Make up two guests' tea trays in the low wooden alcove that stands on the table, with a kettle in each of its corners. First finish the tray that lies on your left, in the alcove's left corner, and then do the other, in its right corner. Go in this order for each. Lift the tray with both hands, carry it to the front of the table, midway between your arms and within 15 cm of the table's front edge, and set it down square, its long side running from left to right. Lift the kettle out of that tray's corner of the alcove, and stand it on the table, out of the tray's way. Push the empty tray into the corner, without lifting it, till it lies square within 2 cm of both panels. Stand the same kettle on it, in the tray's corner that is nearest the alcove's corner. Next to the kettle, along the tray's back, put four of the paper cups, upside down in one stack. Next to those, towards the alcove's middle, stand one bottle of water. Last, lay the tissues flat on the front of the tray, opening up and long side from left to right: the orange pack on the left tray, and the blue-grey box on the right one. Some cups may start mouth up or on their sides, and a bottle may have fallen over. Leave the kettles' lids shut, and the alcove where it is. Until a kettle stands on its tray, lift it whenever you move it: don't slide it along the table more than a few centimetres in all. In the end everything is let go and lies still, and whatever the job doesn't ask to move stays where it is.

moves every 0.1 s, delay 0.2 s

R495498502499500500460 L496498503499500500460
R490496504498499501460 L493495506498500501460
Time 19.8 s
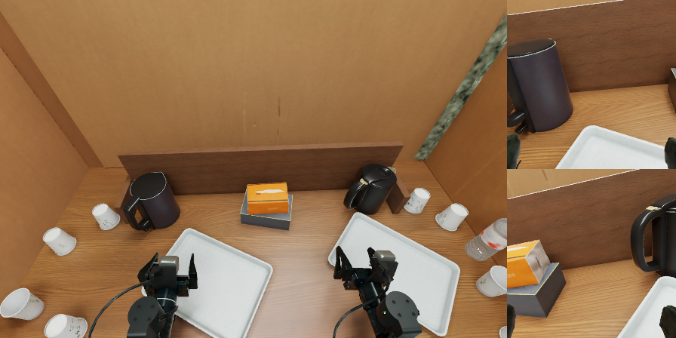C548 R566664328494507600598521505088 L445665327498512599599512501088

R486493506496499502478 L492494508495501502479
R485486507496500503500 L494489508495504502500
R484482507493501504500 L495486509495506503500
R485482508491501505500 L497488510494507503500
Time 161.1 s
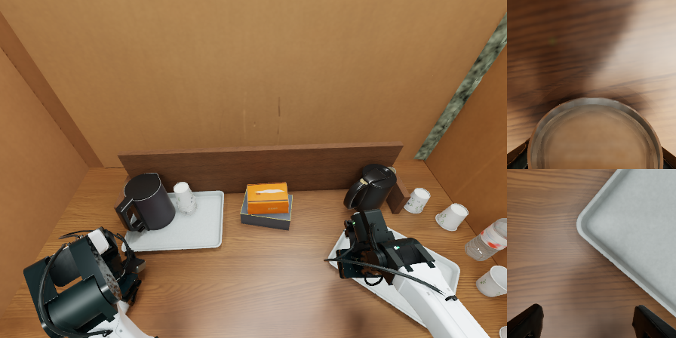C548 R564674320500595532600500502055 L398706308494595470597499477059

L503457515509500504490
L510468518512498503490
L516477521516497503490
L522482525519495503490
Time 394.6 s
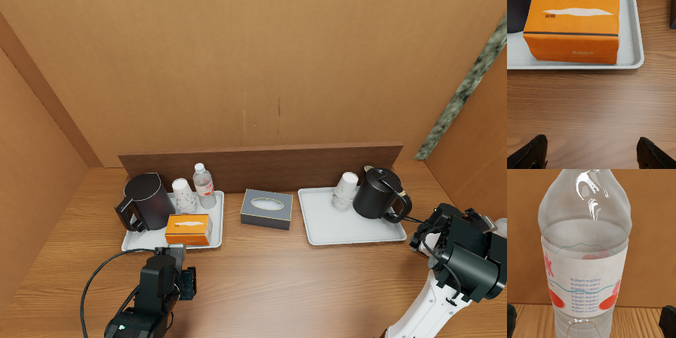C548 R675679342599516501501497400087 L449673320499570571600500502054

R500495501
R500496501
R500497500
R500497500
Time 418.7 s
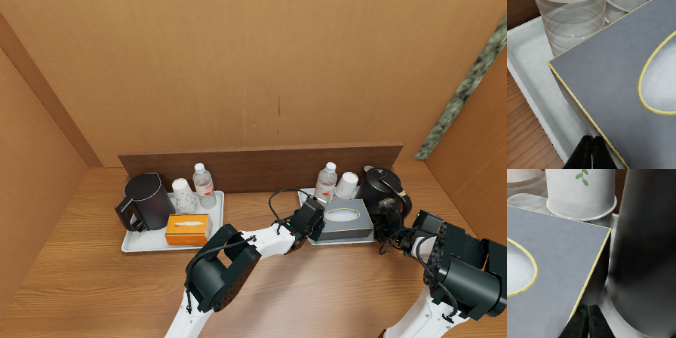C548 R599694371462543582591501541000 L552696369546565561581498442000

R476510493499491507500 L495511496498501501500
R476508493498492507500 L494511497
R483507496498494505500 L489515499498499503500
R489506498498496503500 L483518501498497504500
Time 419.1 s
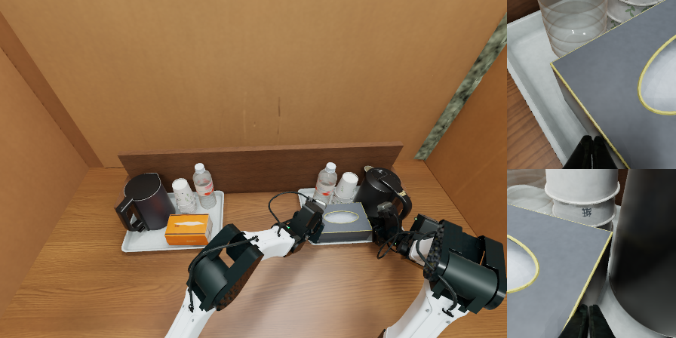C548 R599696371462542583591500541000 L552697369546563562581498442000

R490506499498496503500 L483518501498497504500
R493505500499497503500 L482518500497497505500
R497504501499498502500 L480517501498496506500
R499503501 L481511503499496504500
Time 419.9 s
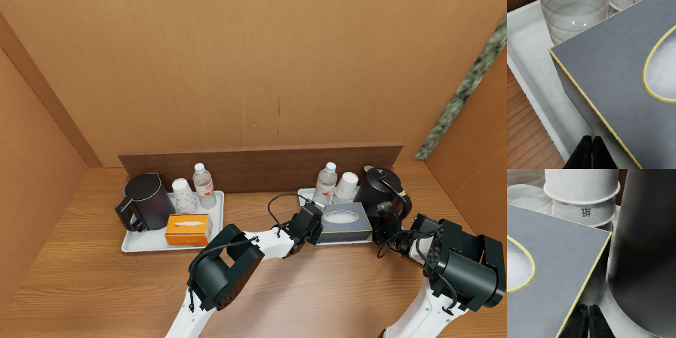C548 R599697371461542582590500543000 L551699368545564562581498442000

L485495506502496502500
R498501498500498502500 L485493506502497501500
R498501499 L486493506502497501500
R498502499 L485493506501497501500
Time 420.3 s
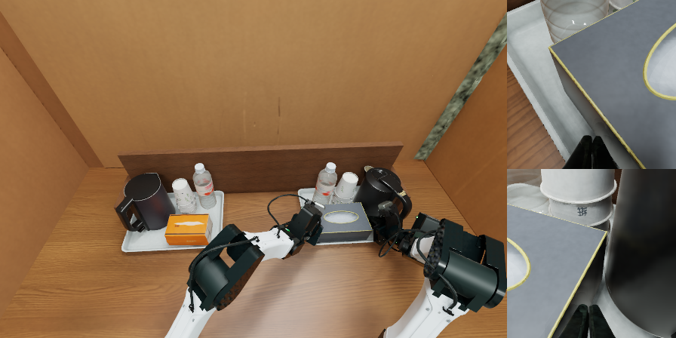C548 R600696371462542582591500542000 L551699368546564562581498442000

R497502499 L485493506501496502500
R497502499 L485493506502496502500
R497502500 L485493506502496501500
R498501500 L485493506501497501500
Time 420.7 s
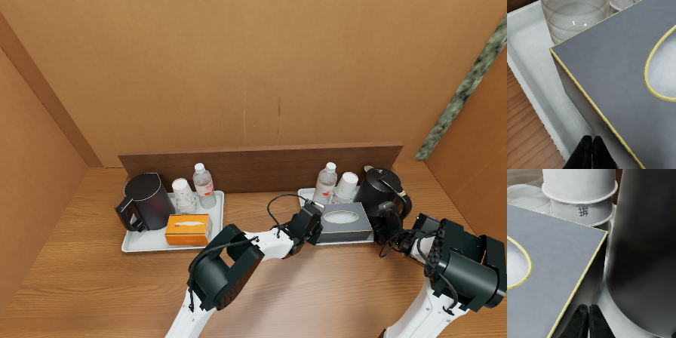C548 R600696371460542582590500543000 L551699368546564562581498442000

L487492506502497501500
L492489505502498500500
L497491502
L498496501
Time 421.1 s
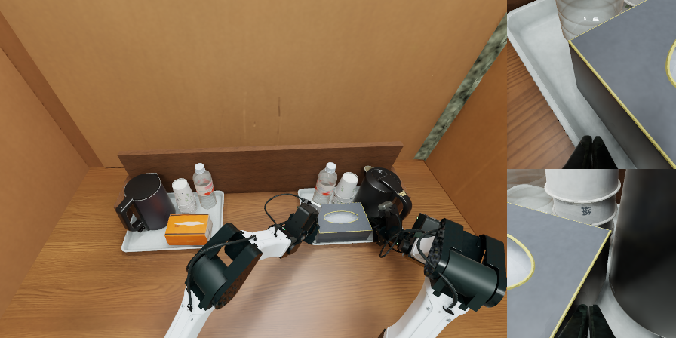C548 R600697371459541581590502544000 L548699369544564563582499443000

L498501500
L498503499
L499502500
hold
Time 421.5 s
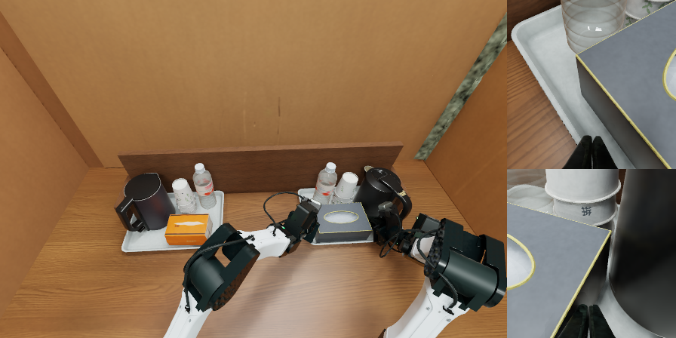C548 R600697371459541581590502544000 L548697370544563564583499444000

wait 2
R504486494501501499500 L497488493
R507472488502501498500 L495475487
R510463483503502496500 L494462482
R510457481504502494500 L497453480
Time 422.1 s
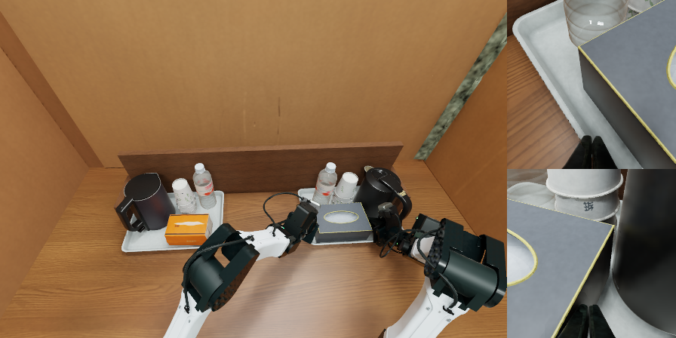C548 R599697370459543580590505544000 L546697369542565563583500444000

R505471484503501495500 L499466484
R505476482501505494500 L499478480
R506476479499510493500 L498487473
R510471473499513492540 L496490466498501500540
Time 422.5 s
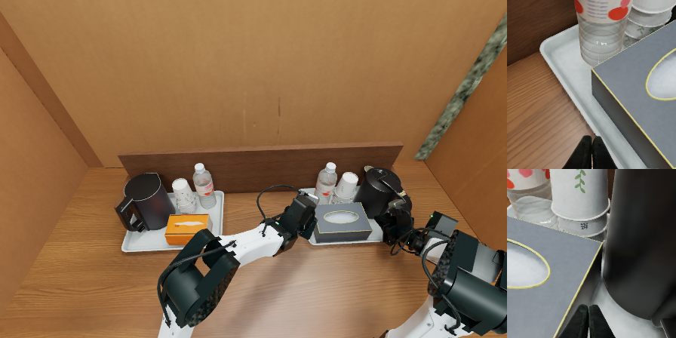C548 R603686365462544582591502541000 L542681365543562566583501445000

R514469472499515492540 L497486464499501499540
R516475468500513495540 L497485464500500498540
R515480467500511497521 L496488465500500499521
R511490475500507499512 L499494475499499499511
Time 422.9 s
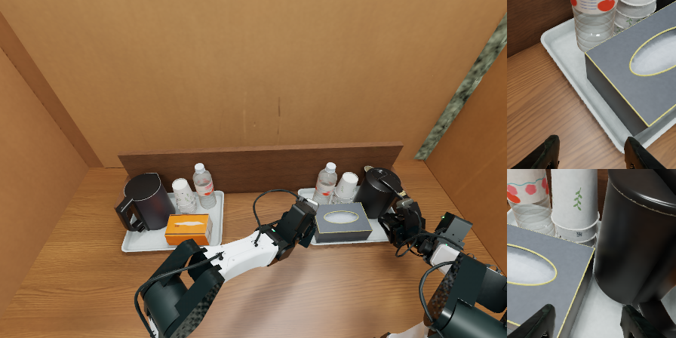C548 R605676358473545585594495533044 L539678356543563564583501444044

R508497477500504501500 L498496477
R506502476499502503500 L498497478
R505502475500502504500 L498497476
R500498482 L501496483
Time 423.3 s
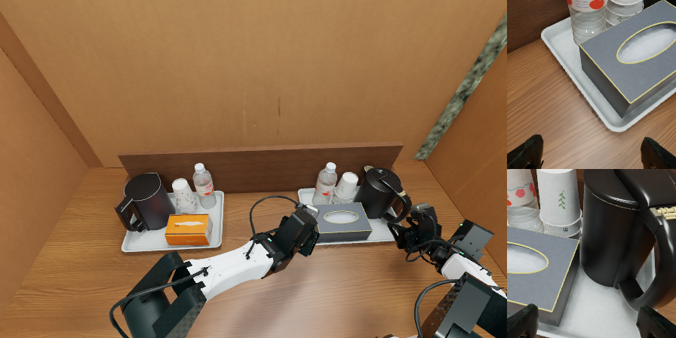C548 R610672351480546587597496524060 L537674348543563565583501444059

R498497484502499501500 L501498486
R497498485502498502500 L500501488
R499498486503498501500 L501502487
R499496488503498500500 L502501488
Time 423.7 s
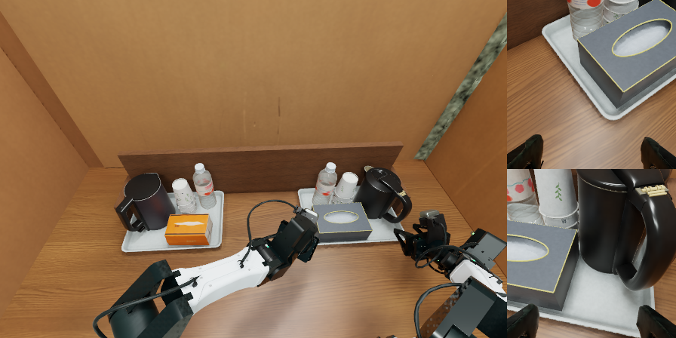C548 R612672346480546587597500522060 L536672344543563565583501445059

R499496488503498500500 L502501489
R500495489503499499500 L502501489
R501494490504499499500 L501501489
R500494493503499499500 L503502490
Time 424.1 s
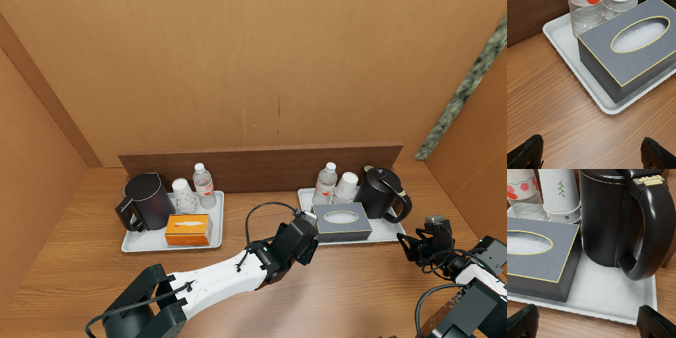C548 R613672342478544587597503523060 L534671342542563565583501445059

R498494495503499499500 L503503492
R498495497502499498500 L504504493
R498495497 L504505494
R499495497 L504504494
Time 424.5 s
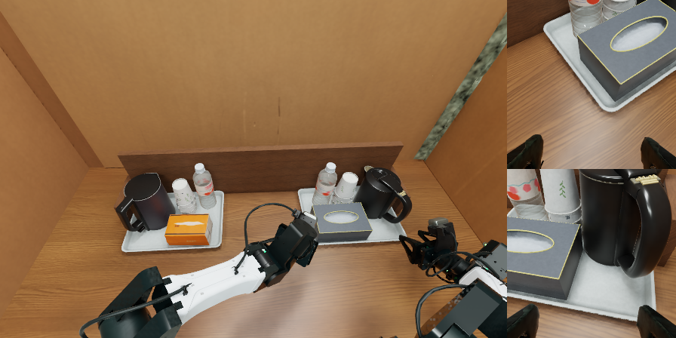C548 R613672341477543587597504524060 L534670341542563565583501445059

R499495497 L504504494
R499495498 L503504495
R498498498 L502503497
R498500499 L501502499
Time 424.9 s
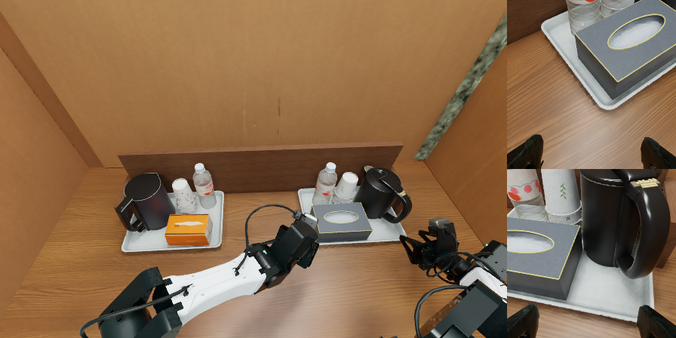C548 R614670341478542588597501524060 L535671339543563565583500444059

R499502499
R499503499
R499503499
R499503499
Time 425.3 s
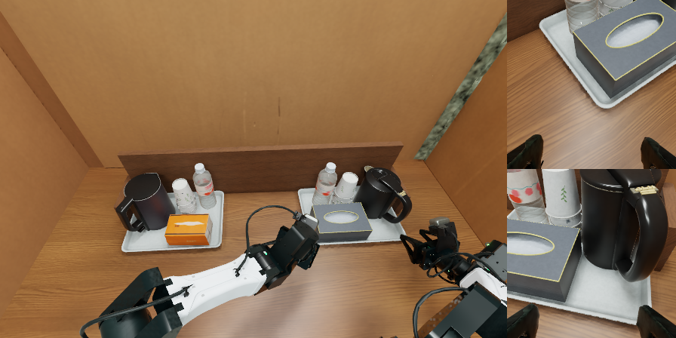C548 R614670341478542588597501524060 L535671339543563565583500445059

R499503499
R499502499
hold
hold
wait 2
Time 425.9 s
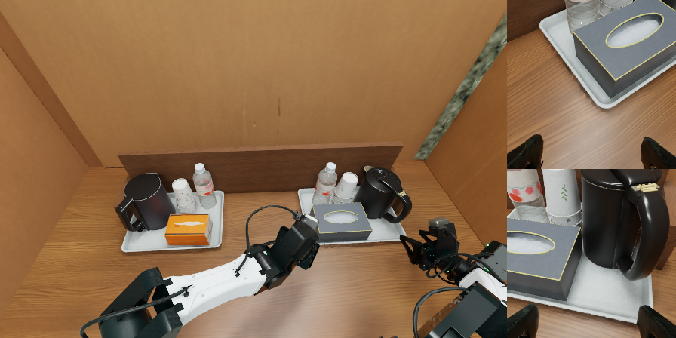C548 R613670340478542588597501524060 L535671339543563565583500445059

hold
hold
hold
hold
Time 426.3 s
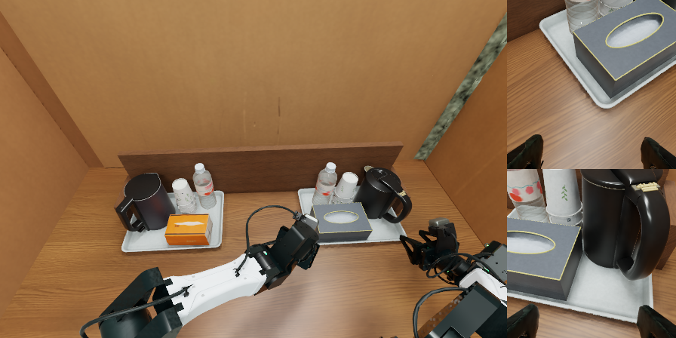C548 R613670340478542588597501524060 L535671339543563565583500445059

hold
hold
hold
hold
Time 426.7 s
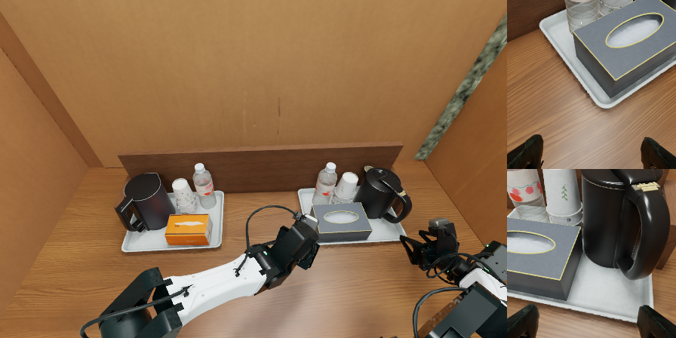C548 R613670340478542588597501524060 L535671339543563565583500445059

hold
hold
hold
hold
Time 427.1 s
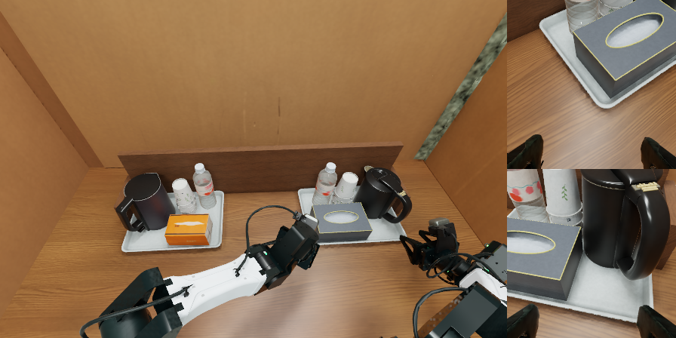C548 R613670340478542588597501524060 L535671339543563565583500445059

done
